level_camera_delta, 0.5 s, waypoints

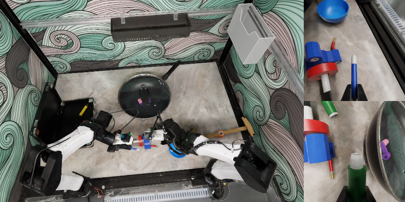R 8 872 357, -52 66 54, 4 -62 79, 20. L -136 874 264, 75 63 -19, -21 -4 -98, 7. Camera 968, -2 86 52, 100 3 0

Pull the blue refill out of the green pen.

R500500500500500500480 L496563476502515491493
